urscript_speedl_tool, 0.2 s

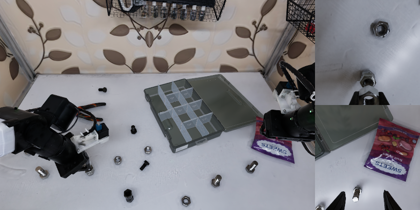R 323 429 295, 5 91 40, 99 0 -11, 50. L -209 506 237, 19 97 15, 61 0 -79, 23. Camera 571, 0 74 68, 100 0 0

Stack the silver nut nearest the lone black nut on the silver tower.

speedl(in_tool([0.000, 0.000, 0.000, 0.00, 0.00, 0.00]), a=5) # right
rq_move(121) # right
speedl(in_tool([-0.004, -0.007, 0.021, 0.00, -0.01, 0.00]), a=5) # left
rq_move(225) # left
